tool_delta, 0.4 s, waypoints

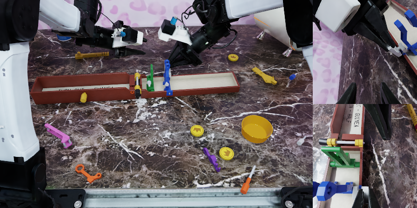R 31 476 630, -75 66 -5, -8 -1 100, 6. L -52 434 661, 88 40 23, -14 71 -70, 35. Camera 540, -2 72 70, 100 2 0

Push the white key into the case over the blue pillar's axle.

R501499502499501499494 L500501500500500500499
